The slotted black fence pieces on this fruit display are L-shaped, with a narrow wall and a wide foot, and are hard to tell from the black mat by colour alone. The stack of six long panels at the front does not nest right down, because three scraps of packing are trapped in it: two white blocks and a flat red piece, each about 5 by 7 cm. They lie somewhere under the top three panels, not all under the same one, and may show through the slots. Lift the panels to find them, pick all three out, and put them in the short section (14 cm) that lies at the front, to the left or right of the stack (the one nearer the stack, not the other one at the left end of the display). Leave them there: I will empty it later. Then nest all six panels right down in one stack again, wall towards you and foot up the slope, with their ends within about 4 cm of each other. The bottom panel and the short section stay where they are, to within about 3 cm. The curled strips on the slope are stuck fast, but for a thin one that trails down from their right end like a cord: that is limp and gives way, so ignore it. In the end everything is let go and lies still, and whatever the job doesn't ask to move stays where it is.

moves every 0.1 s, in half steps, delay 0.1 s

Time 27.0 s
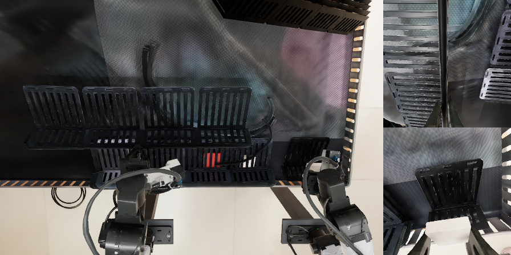C600 R604749173503597525599501486047 L473705201499583556500557417008

R552556500509482505490 L568554411
R527544499509484505490 L584566384502498501493
R514522502510486503490 L585572380502494499493
R502498507512490503490 L578576383504488501493
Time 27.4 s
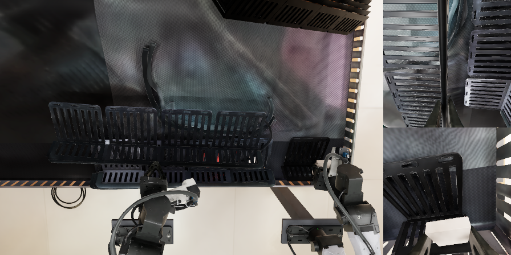C600 R615762172500597524599502490047 L485714185502581558495558419008

R498484508510492503490 L571580387504484501493
R495476509510494503490 L553588407504480501493
R495474511512496503490 L535594427504478501493
R497474512512496503490 L508598455503476503493
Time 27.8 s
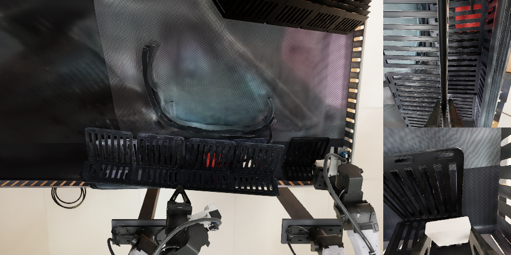C600 R615764171500597524600502493047 L499727165504581558493558419008

R497474512512498503490 L493598471501480504493
R497476512512498503490 L485584486501482504493
R497478510510498503490 L488570490500488506493
R498486508506500502490 L491550495500492506493
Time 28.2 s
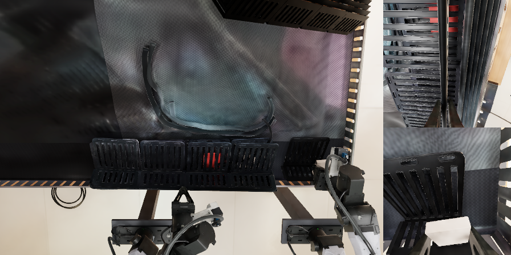C600 R615762172498596527600504494047 L501743159501582557499557418008

R498492506 L492538500500494506493
R498494506 L491524502500494506493
R498494506 L491516502500496508493
R498494506 L492512500500496508493
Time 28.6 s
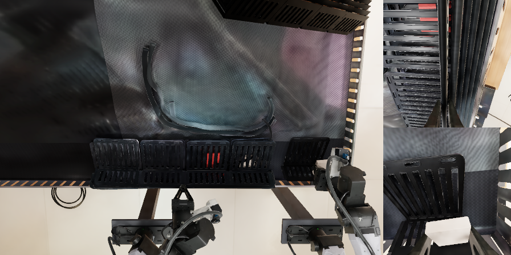C600 R615762172498596528600504494047 L500748159501582557500557418008

R498494506 L491510502500496508493
R499494504 L491510502500496508493
R499496504 L493510502500496508493
L493510502500496508493
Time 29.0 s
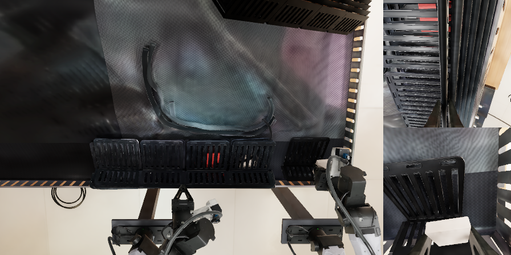C600 R615761172498596528600504494047 L500748159501582557500557418008

L494508500500496506493
L494506498
L496506501
L496506499
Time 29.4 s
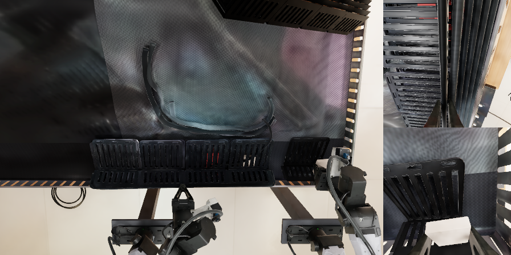C600 R615761173498596529600504494047 L500748159499582557500557418008

L496506499
L496506499
L496506499
L496506499
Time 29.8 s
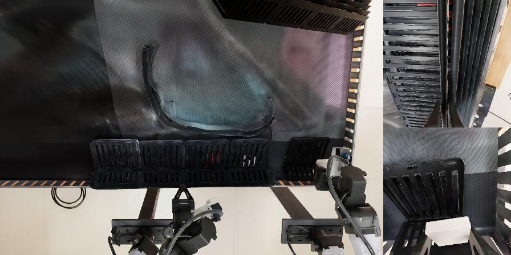C600 R615761173498596529600504494047 L500748159498582557500557418008

L496504499
L498504499
L498504499
L498504499
R501514502 L498504499
R500528506498502501490 L498504499
R498548508493502502490 L498504499
R496568501487504503490 L498504499
R498570493485504502490
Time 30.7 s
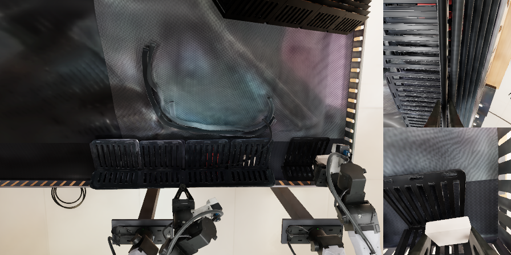C600 R614762177497595532600505493047 L500748159498582557500557418008

R498568485485502502490
R497550481487502503490
R498538477489500503490
R498528477489500501490
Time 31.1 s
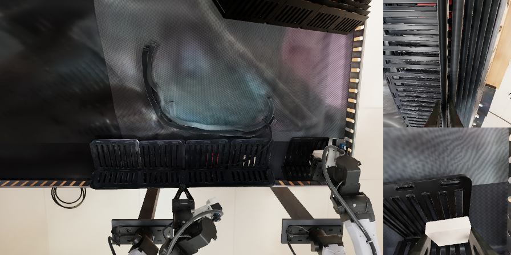C600 R614768178497595530599505491047 L500748159498582557500557418008

R498528479491500502490
R500528479491500502490
R500528477489500501490
R499522481491500502490
R499512489
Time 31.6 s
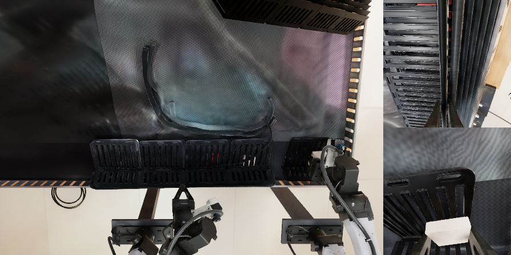C600 R614770177497596527599506491047 L500748159498582557500557418008

R500506494
R501502498
hold
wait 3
R501500498500500500514 L499502498499502502514
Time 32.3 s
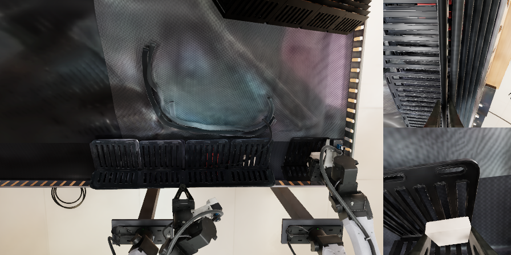C600 R614772176496597526599506491047 L500748159498582557500557418008

R502500499500500500513 L499502498499502502507
R502500499500500500511 L499504498
L500508494
L500506494
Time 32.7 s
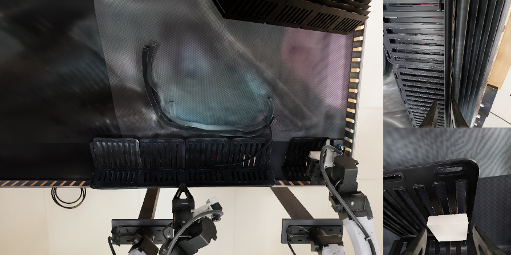C600 R614772176496597526599506491058 L500748160498581559501559419015

L500506494
L500506494
R499480502 L499498489
R498462506 L500492485
R490410512507498498500 L502492486
R482358526518496497500 L507490491
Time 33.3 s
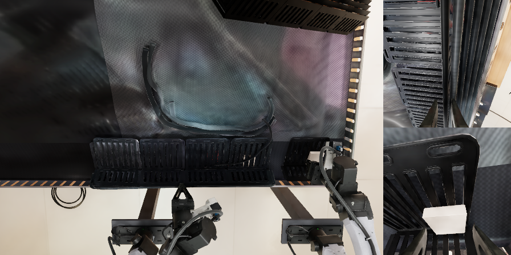C600 R614771172497598519599505491058 L499748159496582558500558418014

R467322520528492495509 L508490492498502493519
R457312507533488493509 L510492488494502492519
R457332496531490492509 L513496483494504492530
R464352496529492492500 L519496484497504487521
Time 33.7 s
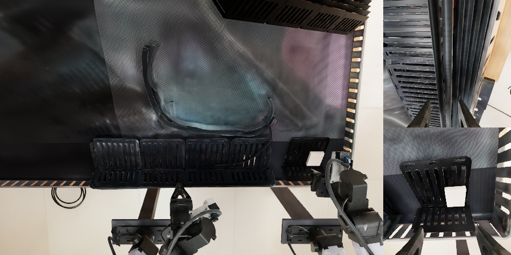C600 R609747170496597525600505496067 L497749158493583556498556417037

R477392502525496492500 L520496489497504487510
R484418504521500493500 L521494493497504487500
R494448507514502494500 L525494501500504485500
R498462508514502495500 L525500507500504485500
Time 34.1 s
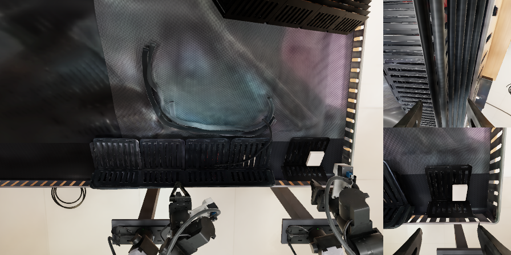C600 R605732169498595532600502500070 L496750157492583555498555417052

R500472508511502497500 L525500509500506485500
R500474508511500497500 L522498510497506487500
R498474508511500497500 L524494504497508487500
R498474508511500497500 L527492501497508489500
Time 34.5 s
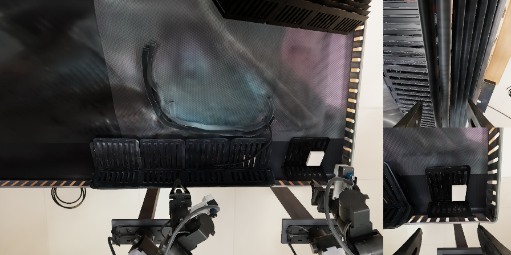C600 R605731169499594533600502500070 L496752159492583556500556417052

R498476506509500498500 L526490497497508489500
R501482504506500500500 L526488497499508487500
R499492502 L528486497499508487500
L526486497499508487500
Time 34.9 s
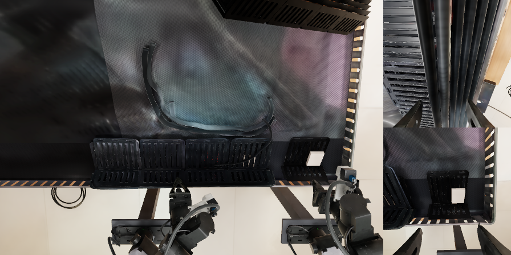C600 R605728170499593537600501500070 L496753159492583555500555417052

L523486498499508487500
L518484501501506490500
L514484502502504492500
L510486503
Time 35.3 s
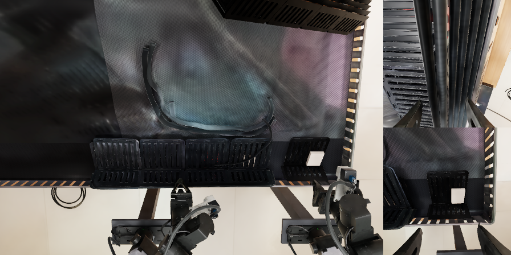C600 R605728170500593537600501500070 L498752158496584554499554416052

L507488506
L505490505
L503494503
hold
